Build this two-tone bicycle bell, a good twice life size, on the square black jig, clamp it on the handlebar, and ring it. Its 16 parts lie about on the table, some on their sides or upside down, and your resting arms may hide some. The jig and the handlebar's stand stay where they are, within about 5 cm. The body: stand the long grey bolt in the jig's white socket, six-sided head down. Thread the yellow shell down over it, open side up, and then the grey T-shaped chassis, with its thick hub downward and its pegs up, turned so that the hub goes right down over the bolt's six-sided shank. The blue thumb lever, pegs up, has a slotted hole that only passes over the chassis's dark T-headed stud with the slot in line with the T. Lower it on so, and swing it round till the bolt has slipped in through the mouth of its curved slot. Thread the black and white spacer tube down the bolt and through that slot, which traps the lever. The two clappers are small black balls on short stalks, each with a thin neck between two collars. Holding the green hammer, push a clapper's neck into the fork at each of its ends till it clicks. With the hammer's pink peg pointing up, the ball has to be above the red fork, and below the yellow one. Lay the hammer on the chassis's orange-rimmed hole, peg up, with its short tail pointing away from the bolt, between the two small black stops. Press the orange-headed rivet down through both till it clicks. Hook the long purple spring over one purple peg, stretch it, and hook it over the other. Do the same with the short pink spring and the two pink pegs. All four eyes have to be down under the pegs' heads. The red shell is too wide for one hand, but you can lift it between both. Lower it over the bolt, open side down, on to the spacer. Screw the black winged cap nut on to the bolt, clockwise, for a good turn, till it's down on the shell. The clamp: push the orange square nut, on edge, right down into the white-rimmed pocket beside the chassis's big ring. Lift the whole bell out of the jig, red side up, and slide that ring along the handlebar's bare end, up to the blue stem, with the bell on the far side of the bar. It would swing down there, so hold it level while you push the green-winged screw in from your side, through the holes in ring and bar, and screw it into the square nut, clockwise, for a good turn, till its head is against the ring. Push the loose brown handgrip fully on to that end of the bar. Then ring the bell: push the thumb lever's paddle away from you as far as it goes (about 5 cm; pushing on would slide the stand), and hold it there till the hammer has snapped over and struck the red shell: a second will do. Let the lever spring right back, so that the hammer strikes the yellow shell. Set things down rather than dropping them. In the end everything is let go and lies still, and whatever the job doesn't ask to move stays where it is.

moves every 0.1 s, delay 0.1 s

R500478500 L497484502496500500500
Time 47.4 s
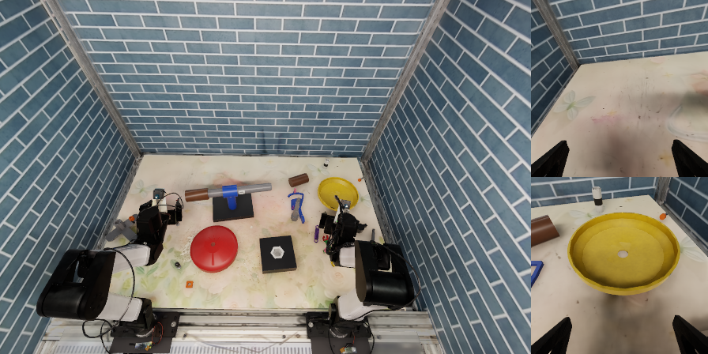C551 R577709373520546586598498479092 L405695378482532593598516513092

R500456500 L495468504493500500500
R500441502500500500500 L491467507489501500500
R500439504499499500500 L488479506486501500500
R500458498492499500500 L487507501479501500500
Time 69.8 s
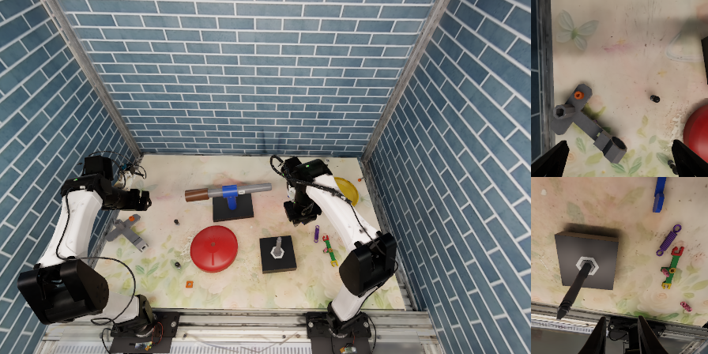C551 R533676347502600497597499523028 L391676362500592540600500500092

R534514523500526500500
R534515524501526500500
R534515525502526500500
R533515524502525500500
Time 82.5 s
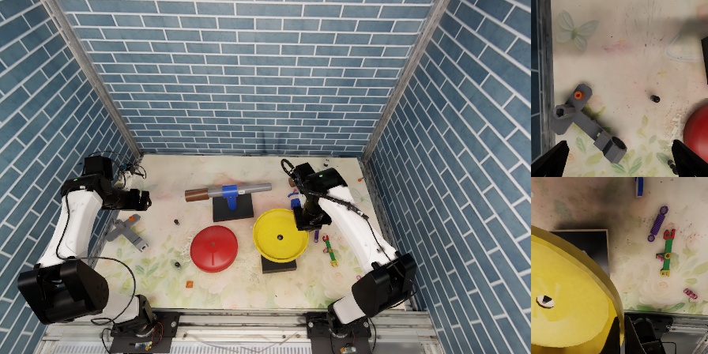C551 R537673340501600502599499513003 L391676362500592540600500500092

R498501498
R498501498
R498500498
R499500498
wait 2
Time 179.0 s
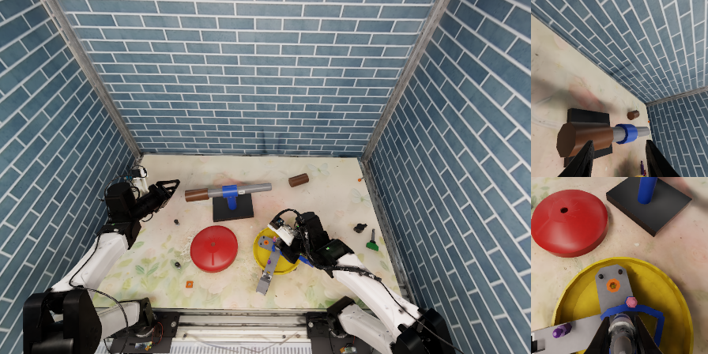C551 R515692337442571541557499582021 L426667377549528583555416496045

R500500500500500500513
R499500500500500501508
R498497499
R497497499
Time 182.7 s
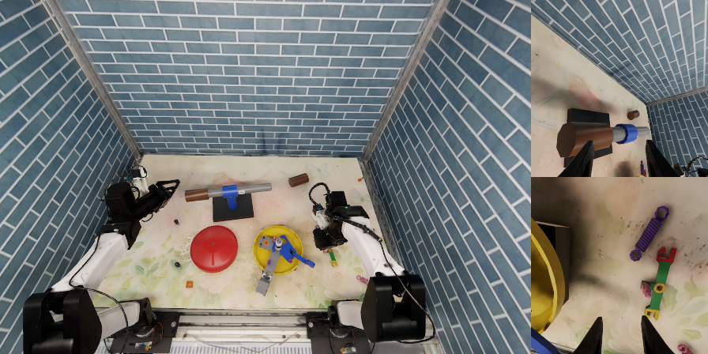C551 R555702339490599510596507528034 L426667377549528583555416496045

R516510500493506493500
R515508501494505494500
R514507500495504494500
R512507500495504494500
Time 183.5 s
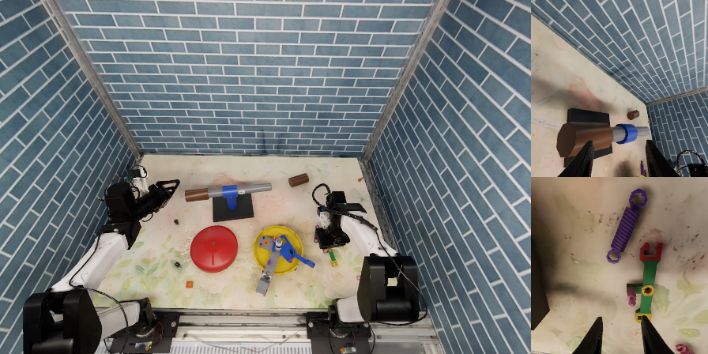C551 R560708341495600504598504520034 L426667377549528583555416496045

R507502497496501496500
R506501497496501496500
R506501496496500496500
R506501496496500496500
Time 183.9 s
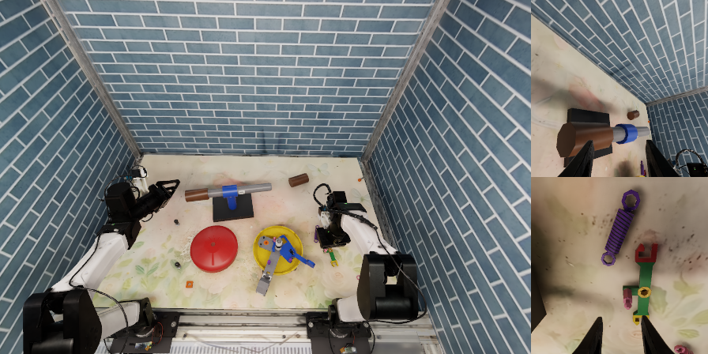C551 R560708341496600504598503519034 L426667377549528583555416496045

R506501496496500497500
R505500496496500497500
R503499496497500498500
R502498497
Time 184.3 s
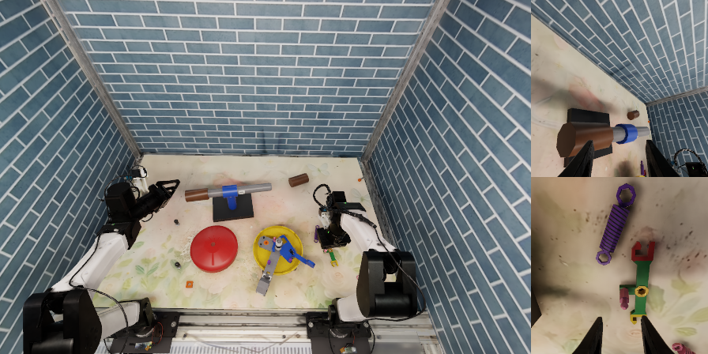C551 R561709341498600502598501518034 L426667377549528583555416496045

R501499497
hold
hold
hold
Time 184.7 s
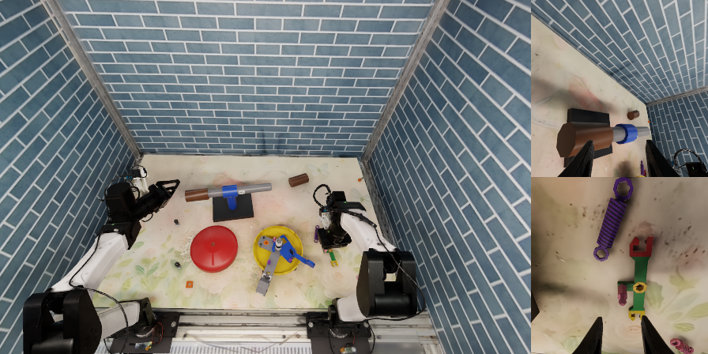C551 R562708340499600501598501518034 L426667377549528583555416496045

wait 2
R499508502
R500515502
R500520502
R500522500501500500500
R499520500
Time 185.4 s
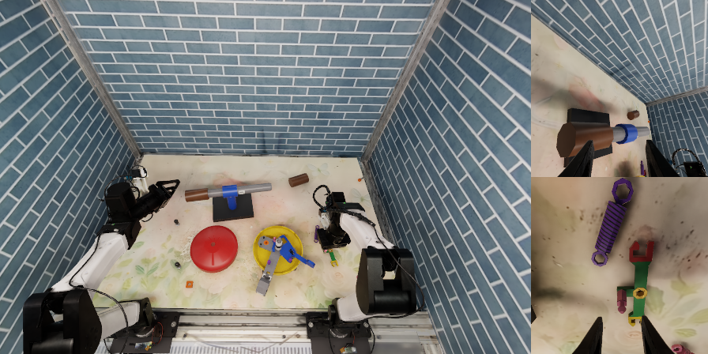C551 R562711340499600501598501518034 L426667377549528583555416496045

R499515501
R499514501
R500515499
R500516498
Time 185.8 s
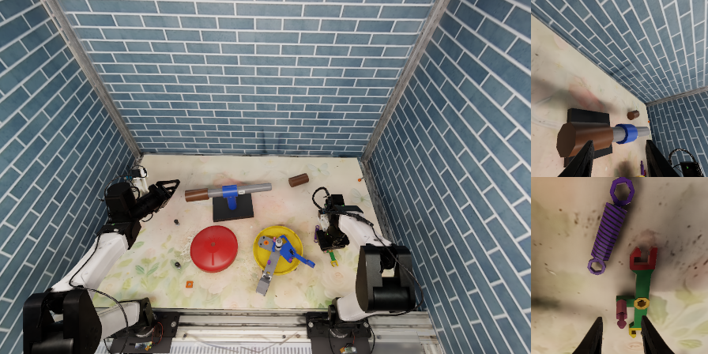C551 R562714341499600502598500518034 L426667377549528583555416496045

R500516497
R500514498
R500511498
R499508498
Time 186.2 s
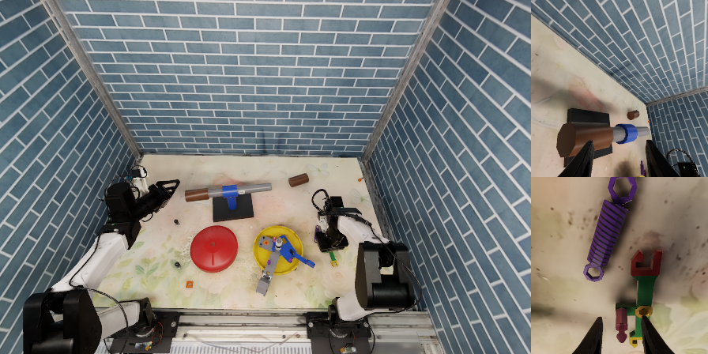C551 R562717341499600502598500518034 L426667377549528583555416496045

R500507497
R500507496
R499507496
R500506496
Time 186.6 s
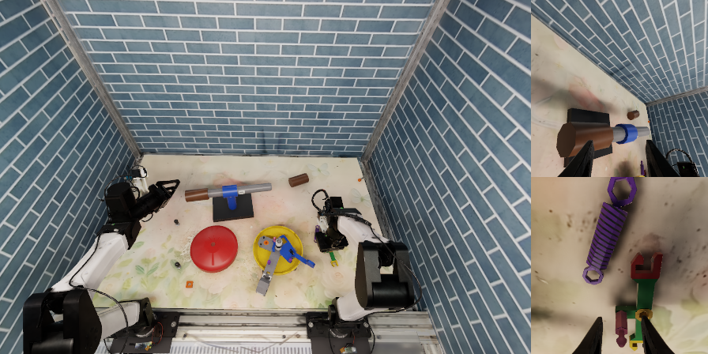C551 R562718341499600502598500518034 L426667377549528583555416496045

R500504498
hold
hold
hold
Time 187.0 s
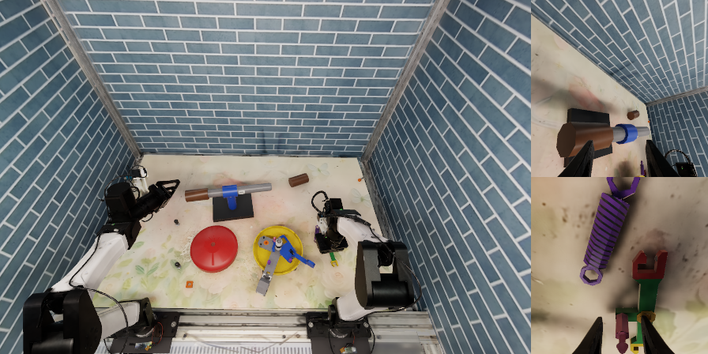C551 R562719341499600502598500518034 L426667377549528583555416496045

hold
R499500499499500500466
R499500499499499500466
R500500499500500500487
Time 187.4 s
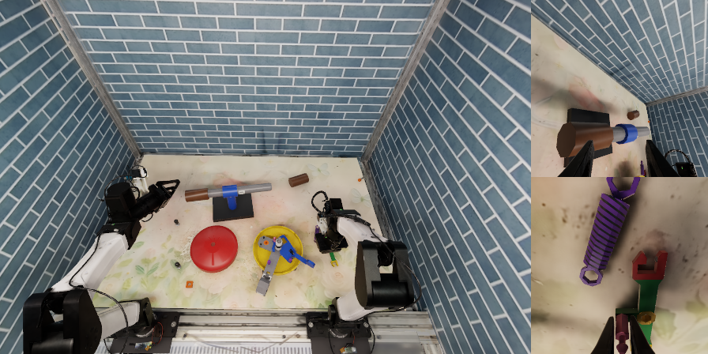C551 R562719341499600502598500518012 L426667377549528583555416496045

R500500499500500500492
R500500500500500500492
R500500500500500500492
R500490499
R500481499
R499471499
R499463502
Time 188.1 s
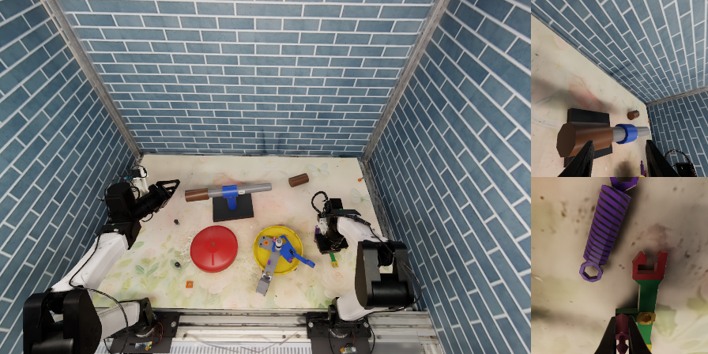C551 R562718340499600500598501518010 L426667377549528583555416496045

R500468504
R500479501
R500488498
R500490499
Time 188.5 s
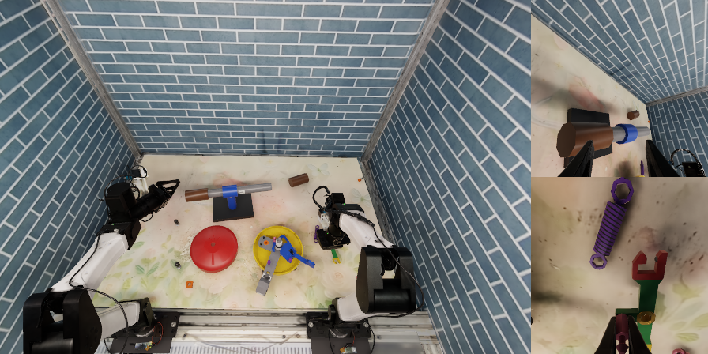C551 R562712340499600501598501518010 L426667377549528583555416496045

R500490501
R500490503
R500491504
R500493504
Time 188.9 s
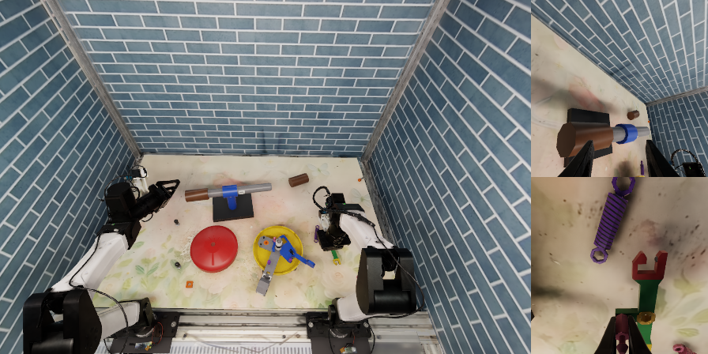C551 R562711340499600500598501518010 L426667377549528583555416496045

R500496502
hold
hold
hold
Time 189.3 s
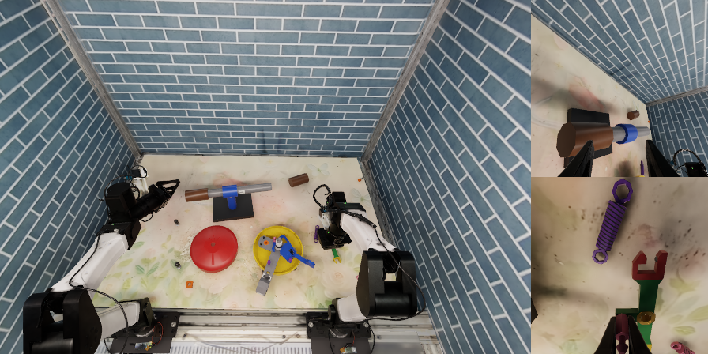C551 R562709340499600502598500518010 L426667377549528583555416496045

hold
L499507492493499501500
L499515483485498502500
L499521475479496503500
L498522471477496504500
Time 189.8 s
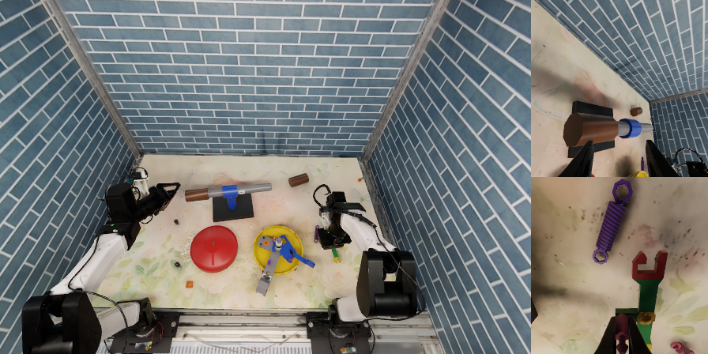C551 R562709340499600502598500518010 L426670374548534581555416503045

L498525469475496505500
L497530468473496505500
L497532467471495505500
L497531465471495505500
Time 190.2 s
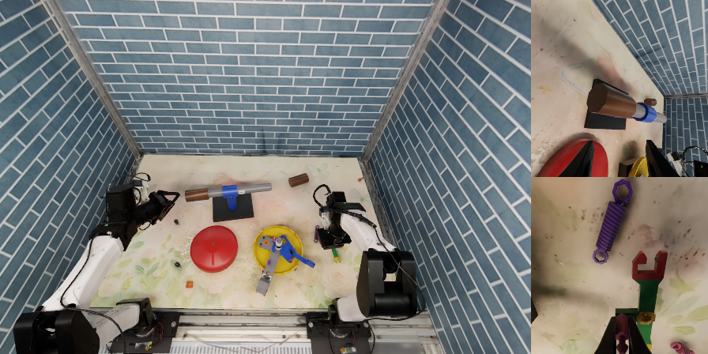C551 R562709340499600502598500518010 L425676366543553573557421524045

L497530464472495505500
L496529464472495505500
L496530463471495504500
L496529463471495504500
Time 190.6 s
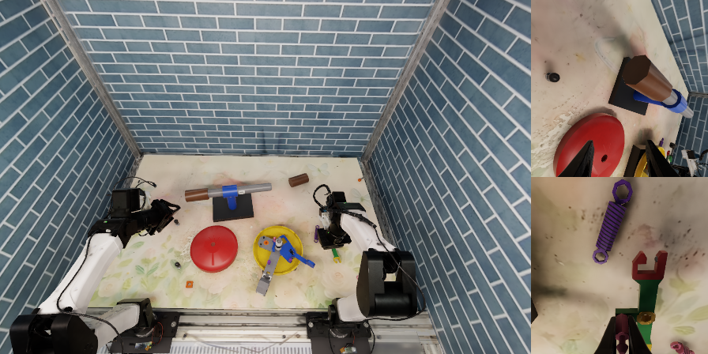C551 R562709340499600502598500518010 L425683356538572558559433544045

L497531463470494504500
L497531462470494504500
L497529462470494504495
L496528462470493504495
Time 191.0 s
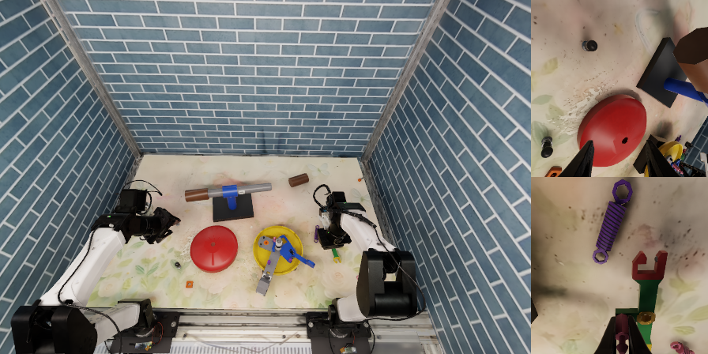C551 R562709340499600502598500518010 L425691347534586539560448561045

L496527461470493505500
L496526460470493505500
L496523462472494505500
L496520465474494504500
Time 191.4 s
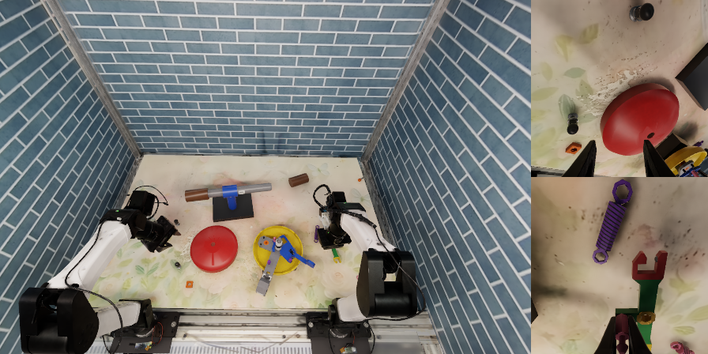C551 R562709340499600502598500518010 L425699338529594517558468575041

L496516469478495504500
L497510476483496503500
L497508478485497503500
L497508478485497503500
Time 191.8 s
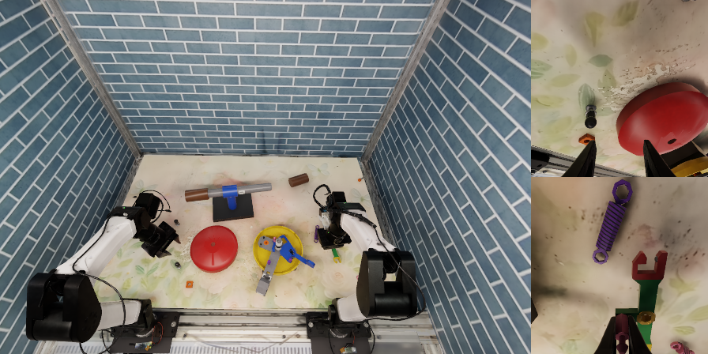C551 R562709340499600502598500518010 L424703333527596504556481580041

L497509478485497503500
L498508479486497503500
L498508479486497503500
L498508478486497503500
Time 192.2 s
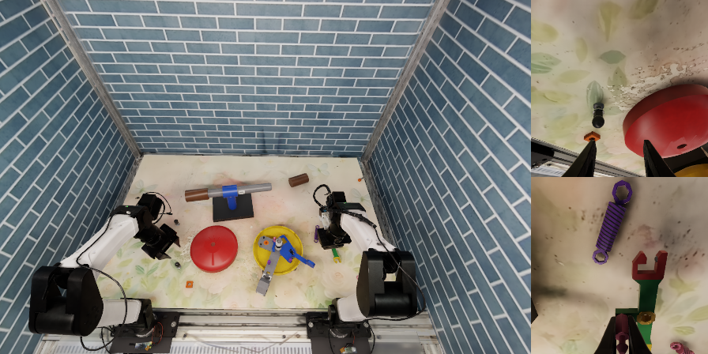C551 R562709341499600502598500518010 L424705331526597497555487582041

L497508477485497503500
L497506478487497502500
L497505480489498502500
L497504482490498502500
